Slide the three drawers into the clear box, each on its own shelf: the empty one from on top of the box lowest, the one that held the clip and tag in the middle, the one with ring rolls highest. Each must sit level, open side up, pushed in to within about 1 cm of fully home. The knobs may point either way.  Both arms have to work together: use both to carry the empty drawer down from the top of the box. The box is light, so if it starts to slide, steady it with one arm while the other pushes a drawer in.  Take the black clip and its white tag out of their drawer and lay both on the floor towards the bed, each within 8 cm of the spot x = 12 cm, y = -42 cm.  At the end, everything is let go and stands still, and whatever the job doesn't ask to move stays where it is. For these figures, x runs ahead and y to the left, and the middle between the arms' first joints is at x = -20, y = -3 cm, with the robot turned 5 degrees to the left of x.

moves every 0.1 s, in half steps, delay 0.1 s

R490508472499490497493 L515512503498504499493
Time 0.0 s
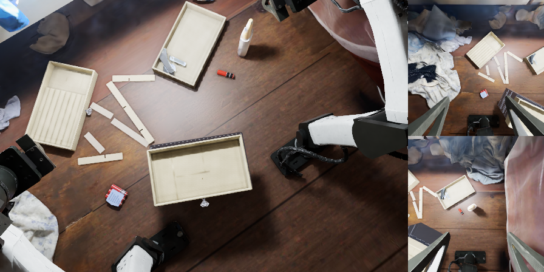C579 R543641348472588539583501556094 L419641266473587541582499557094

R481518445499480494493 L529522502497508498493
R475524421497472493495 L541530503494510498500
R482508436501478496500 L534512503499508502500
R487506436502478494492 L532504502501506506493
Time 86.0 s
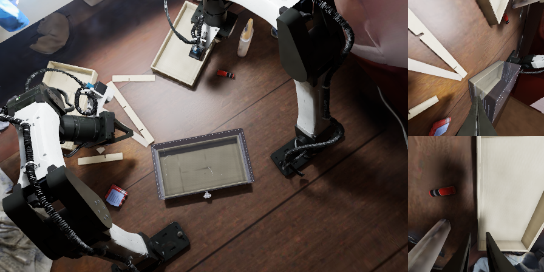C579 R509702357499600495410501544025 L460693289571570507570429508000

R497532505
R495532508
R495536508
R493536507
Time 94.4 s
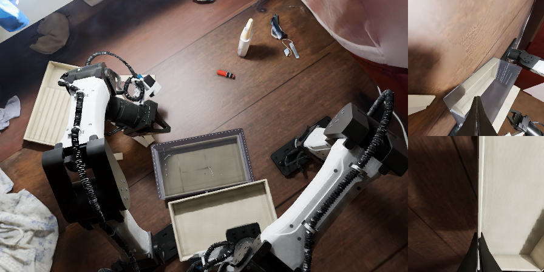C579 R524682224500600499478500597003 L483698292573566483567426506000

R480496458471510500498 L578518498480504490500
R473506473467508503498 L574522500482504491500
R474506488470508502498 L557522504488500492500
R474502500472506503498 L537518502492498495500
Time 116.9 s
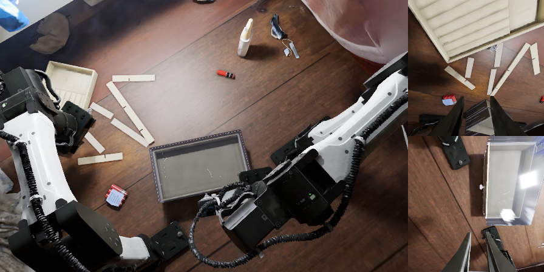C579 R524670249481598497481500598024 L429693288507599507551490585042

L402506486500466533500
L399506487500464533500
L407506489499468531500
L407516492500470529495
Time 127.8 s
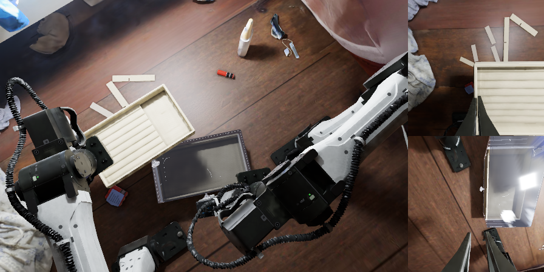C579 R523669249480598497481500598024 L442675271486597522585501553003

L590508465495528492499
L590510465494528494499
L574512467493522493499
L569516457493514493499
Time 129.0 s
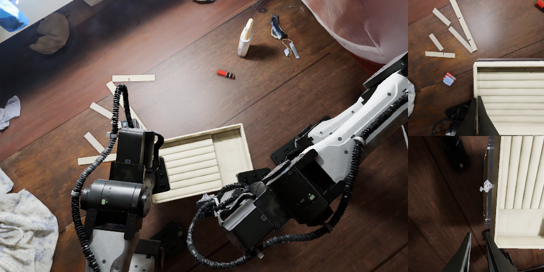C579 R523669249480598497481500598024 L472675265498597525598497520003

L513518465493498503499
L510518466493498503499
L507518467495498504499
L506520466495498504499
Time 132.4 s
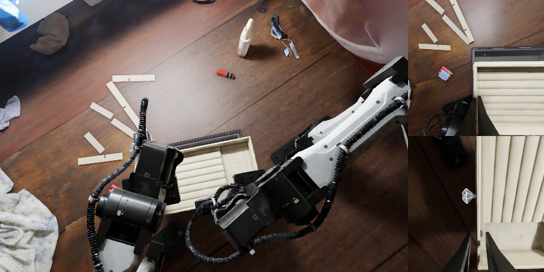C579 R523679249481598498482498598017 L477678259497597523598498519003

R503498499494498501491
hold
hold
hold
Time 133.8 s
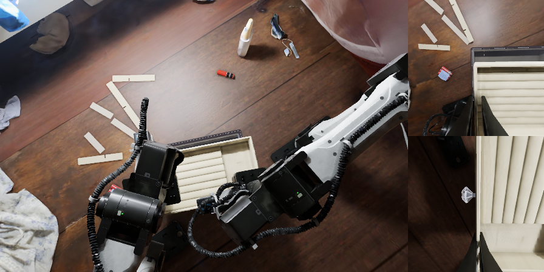C579 R524679249480598495481502598003 L477678259497597523598498519016

R498506499
R498506499
R498506499 L497480501
R498506499 L496458502
R497506501 L490452527499502494505
R498504499 L481452552496504488505
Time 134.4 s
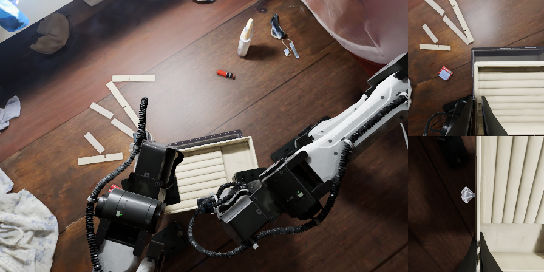C579 R524679249480598495481501598003 L476675259497597523598498519017

L476474570490508482511
L482486579489516476508
L496494564491520477505
R514498475 L509496559496522473512
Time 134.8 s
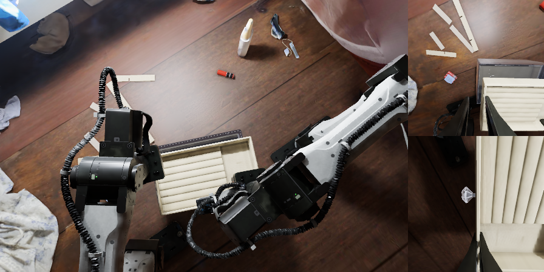C579 R524679249481598495481501598003 L470673269502599516597494523028

R530498450 L517496559497522467511
R537498440501500503498 L519498558497518467506
R535494435501504506498 L522508557494516465513
R528490435502510508498 L530510556494518462513
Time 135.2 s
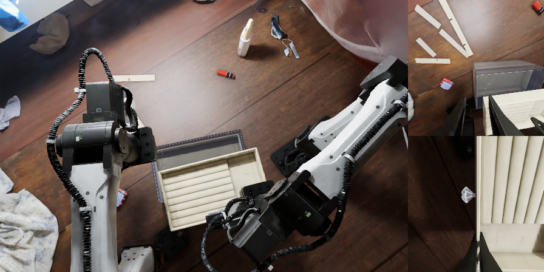C579 R529681243483598495477501597003 L469675276513599510597485519038

R521486442501512510498 L531508551495516463507
R518488440501514510498 L533514552493516460513
R514490435501514510498 L537516553491516456512
R508490448501512510498 L533510545492512461506
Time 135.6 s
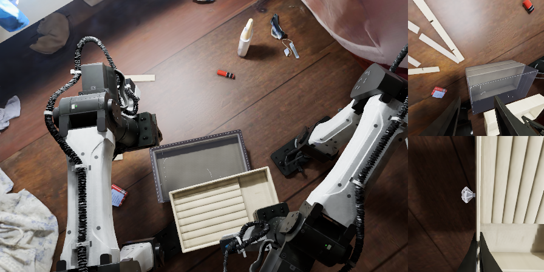C579 R536681231483598495476501597003 L472680284529596502595470514059

R502492446499512509498 L536514540489514459513
R497492443499512509498 L540514538487514454513
R486504448499508509498 L550526537482514447515
R479520462499506509498 L556538527479514444509
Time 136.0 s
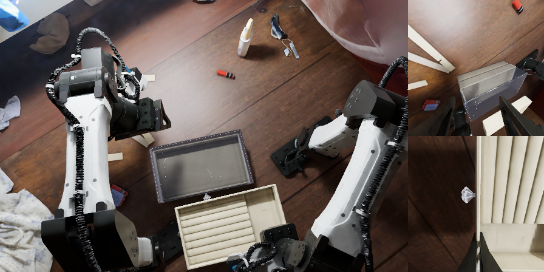C579 R538682221483599496478500598003 L476685291545589494589456511076

R469530485499504509498 L568544506478514443510
R462538492498504511498 L574542493479514444506
R468534498501502510498 L563524491486510455500
R469532504502500508498 L560526484484508459507
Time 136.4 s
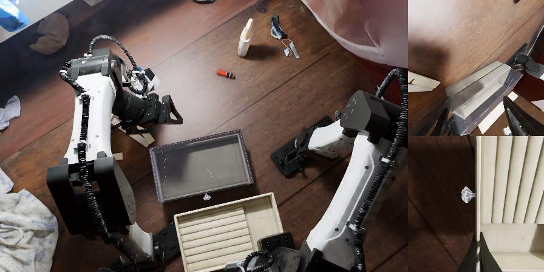C579 R537686218483599496479501598003 L482694293561577483579440511088

R469526504502498508498 L563528481483508460507
R468524505502498508498 L560534482481508459500
R472522506502498508498 L553530482482506465500
R471522507502496508498 L543516482487504472500
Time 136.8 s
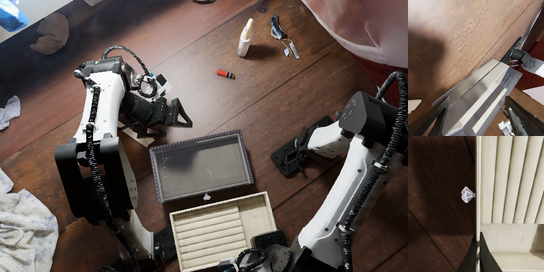C579 R534689219483598496479501598003 L489699291570567475571430511093

R472522510503496507498 L535504482491500480500
R471522512503496507498 L530500484494500484500
R476518508501496506498 L525500488494498487500
R482514505501496506498 L524498489496498488500
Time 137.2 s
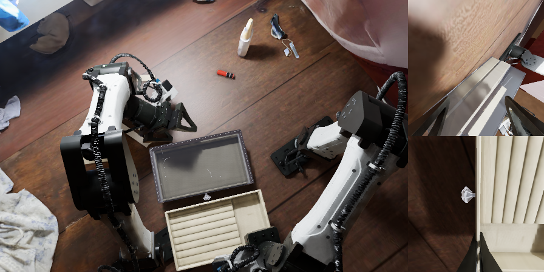C579 R531691220482598496478500598003 L491702289573563472567427512093

R487510501501498506498 L525496488496498488500
R490508501 L527496484496498488500
R491508503 L526492486498498489500
R491508503 L525490488499498490500
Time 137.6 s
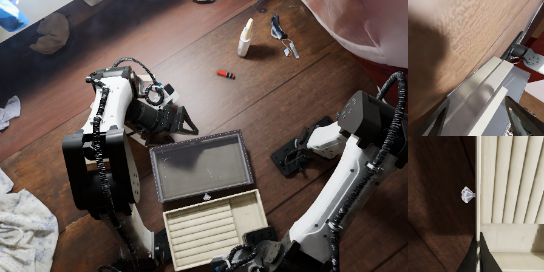C579 R530692220482598495477501597003 L493704287573561471567427513093

R492506505 L520484494500496488500
R493504503 L520480499500496488500
R493500503 L519476500502496489500
R496500502 L517476499501496491500
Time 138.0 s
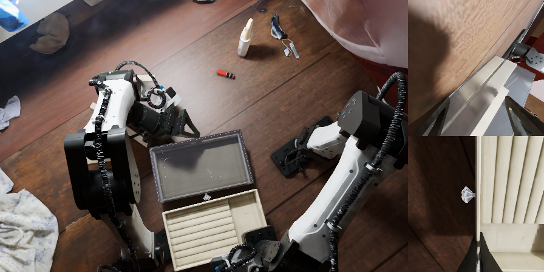C579 R530693220481598495477500597003 L493705286574561471566426513093

L517476499501496491500
L517476499499496490500
L516478498498498492500
L512484496497498493500
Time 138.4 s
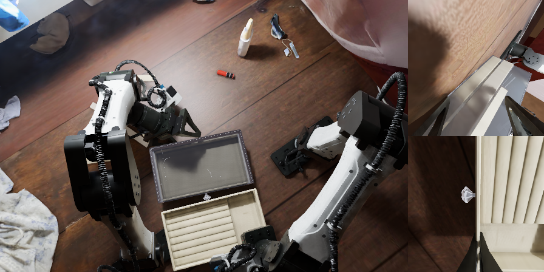C579 R529693220480598496477499597003 L494704286575560472565425513093

L506490494
L502492494
L500496493
L499498494
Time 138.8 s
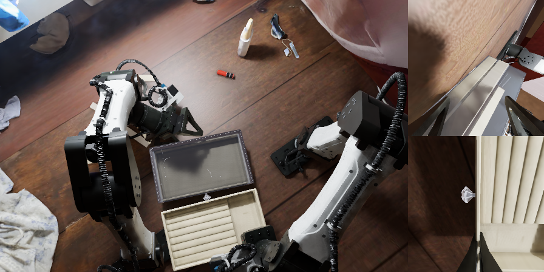C579 R529693220480598496477499597003 L496702286577558473563423513093

L498500496
hold
hold
hold
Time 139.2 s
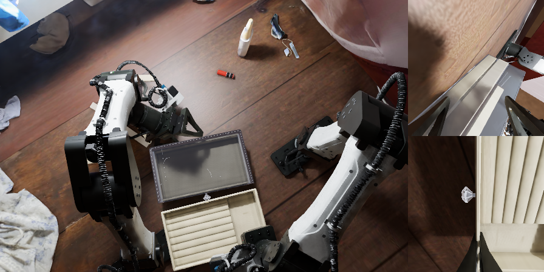C579 R529693220480598496477499597003 L496702286577558472563423514093

hold
R499504502
R497508505503500499498
R497512508
R495514508503498499498
R496510514
R494504517
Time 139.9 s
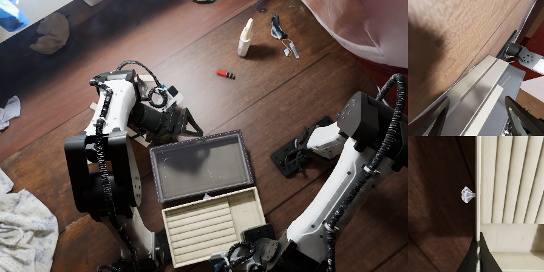C579 R529695221481598497477498597003 L496702286577558472563423514093

R493500522499496502498
R495492523497494501498
R496486514495494504498
R500480507493494503498
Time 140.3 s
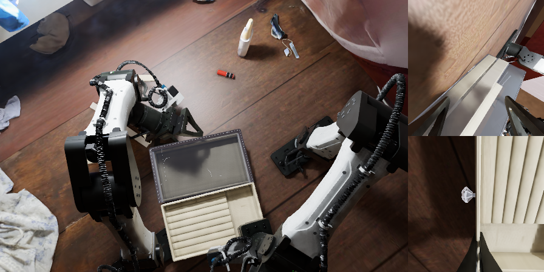C579 R529698224482598500477496597003 L496702286577558472563423514093

R507480504493496503498
R510482507496496502498
R513482506
R512482508
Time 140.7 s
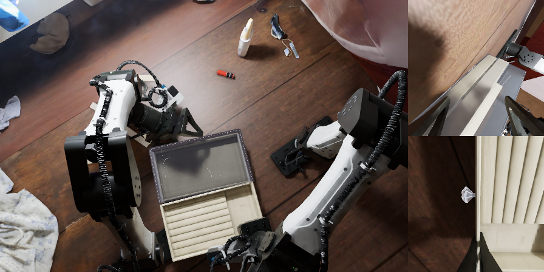C579 R528697225481598498476497597003 L496702286577558472563423514093

R511484509
R506484509497500501498
R503484509497504501498
R501484510497506501498
R500484512497506501498
R498484511497508501498
R495484511497510501498
R495484511497510501498
R498484511499508502498
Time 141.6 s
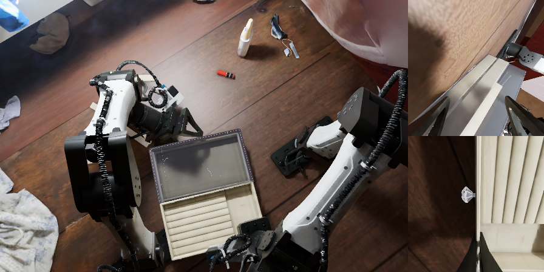C579 R528697225480598498478498597003 L496702286577558472563423514093

R501484510
R501484510
R501484510
R501484510
R502484508
R502484508
R502486508
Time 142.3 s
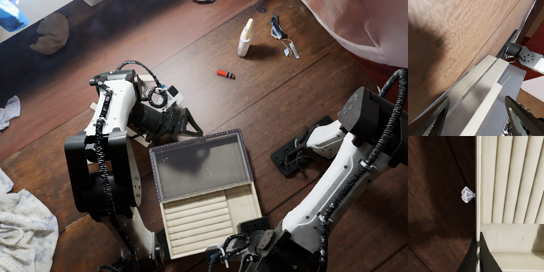C579 R528697225480598497479498598003 L496702286577558472563423514093

R499490509
R500494507
R500496507
R499498504
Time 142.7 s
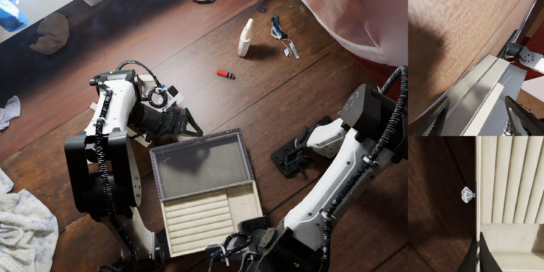C579 R528695225480598497481499598003 L496702286577558472563423514093

R502498494
R500498488496496499498
R502498487494496498498
R500498488494496498498
R500500488494496498498
R500500488494496498498
R500500488496496499498
R500500488496496499498
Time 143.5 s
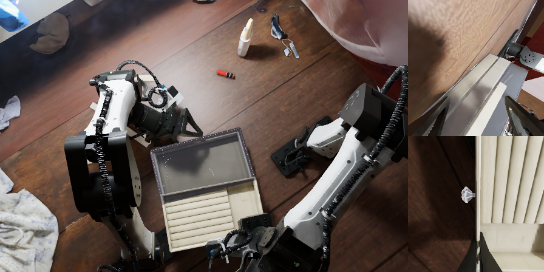C579 R528695228480598500482496598003 L496702286576558472563424514093

R500500488
R499500490
R498500492
R499500494
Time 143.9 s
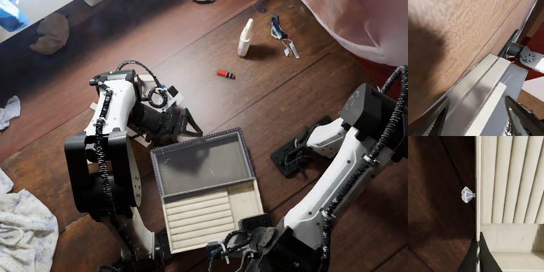C579 R528695227480598500481497598003 L496702286576558472563424514093

R498500496
R498500496
hold
hold
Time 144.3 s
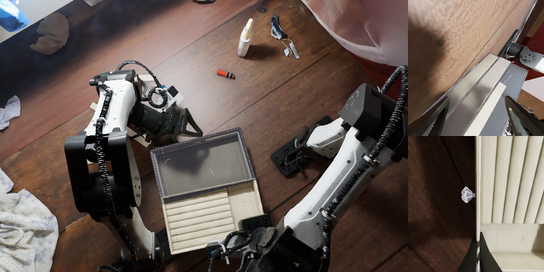C579 R528695227481598499481497598003 L496702286576558472563424514093

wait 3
R495500504
R493500507
R492500512
R490500515500500500498
R490500520
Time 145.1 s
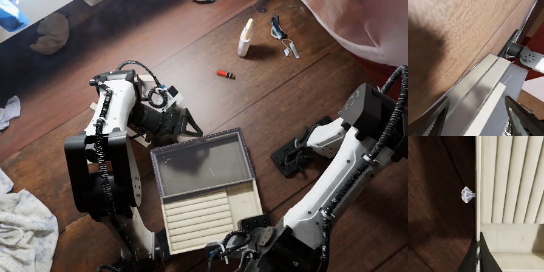C579 R527695227480598498481498598003 L496702286576558472563424514093

R489502524
R491504528500500500498
R495508530
R496512531
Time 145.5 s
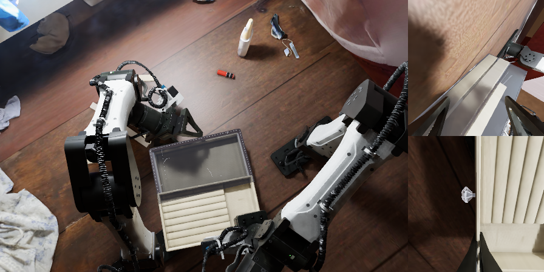C579 R525693229480598496482500598003 L496702285576558472563424514093

R499514531
R500516529
R501516527
R503516521
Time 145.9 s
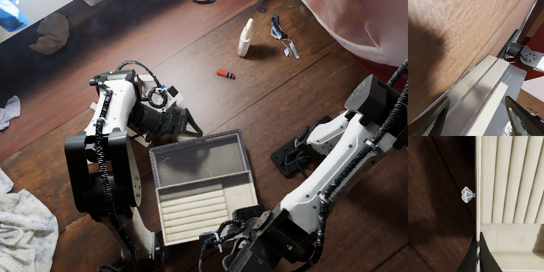C579 R524693231480598496482500598003 L496702285576558472563424514093

R505516515
R506516513
R506516513
R504512512
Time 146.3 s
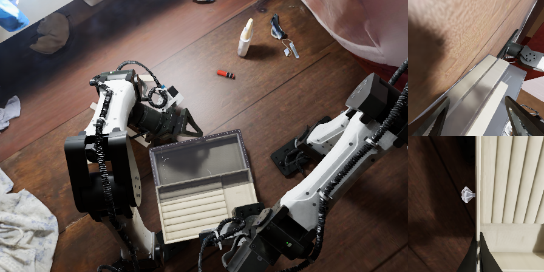C579 R524694232480598496482500598003 L496702285576558472563424514093

R502506508
R501502503
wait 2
R498502513
R497500527
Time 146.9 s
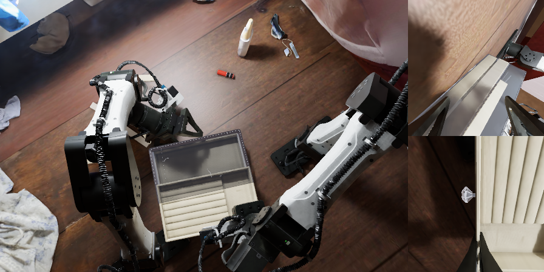C579 R525695234481598497481499598003 L496702286577558472563424514093

R494500534
R495500537
R498502537
R499502535
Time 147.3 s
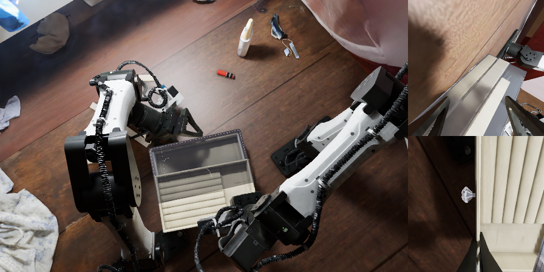C579 R523695238480598497482499598003 L496702286577558472563424514093

R502502523
R502502518
R504504519
R503502521
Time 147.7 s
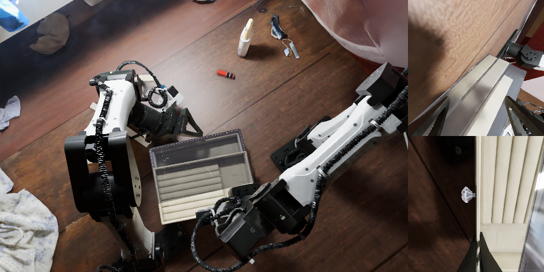C579 R522695243479598497482499598003 L496702286577558472563424514093

R504502512
R505502510
R504502512
R505502515
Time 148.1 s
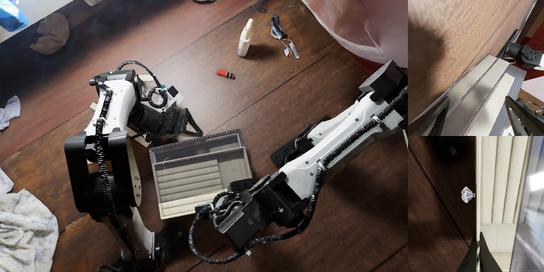C579 R522695246479598498482498598003 L496702286577558472563424514093

R505502515
R506502509
R507502504
R507502500
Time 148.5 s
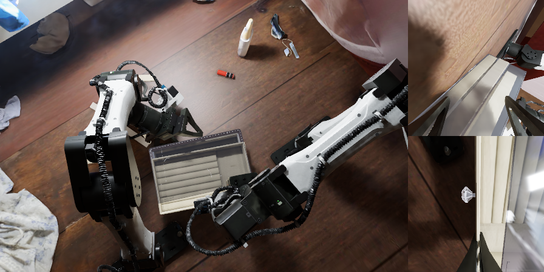C579 R521695249479598498482498598003 L496702286577558472563424514093

R508502498
R508502498
R508502498
R507502500
R507502500
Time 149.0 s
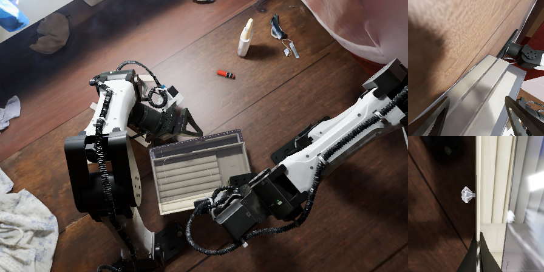C579 R522695248479598497482499598003 L496702286577558472563424514093

R504502501
hold
hold
hold
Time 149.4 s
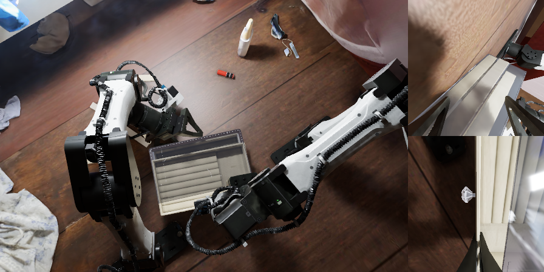C579 R522695248480598496481500598003 L496702286577558472563424514093

hold
R500502500501500498514
R500500500501500498510
R500500500501500498507
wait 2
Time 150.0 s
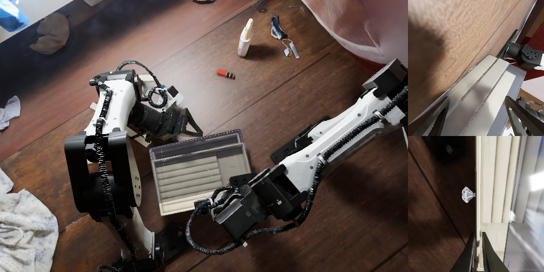C579 R522695248480598496481500598013 L496702286577558472563424514093

hold
R501472498
R499442497
R478444476509500504495
R458462458521500504495
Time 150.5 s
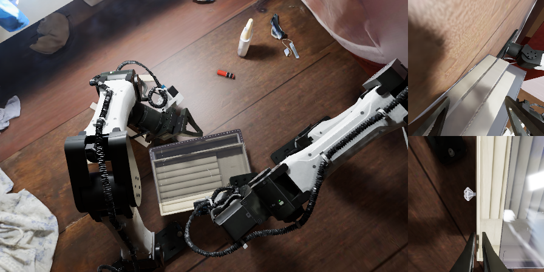C579 R521690247480598496481500598011 L496702286577558472563424514093

R468492469525500502500
R463510469528502504494
R458512470531504508494
R445510459531504511500
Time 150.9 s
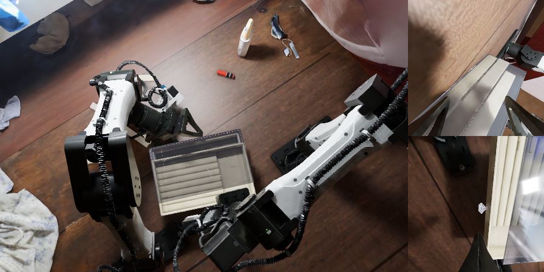C579 R515688240480598505479491597000 L496702286577558472563424514093

R450528470524504511500
R464542493518506509500
R478546505511506509500
R482548502506504509500
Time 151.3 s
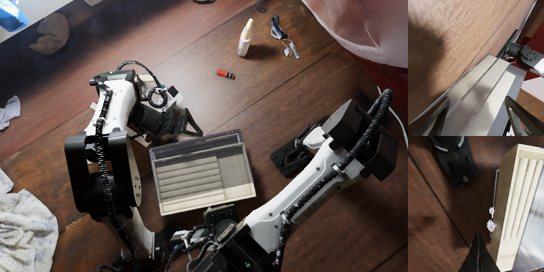C579 R510691235479597514479481596000 L496702286577558472563424514093

R486538515506504509500
R486528525507504507500
R485518531507502507500
R482512538507502507500
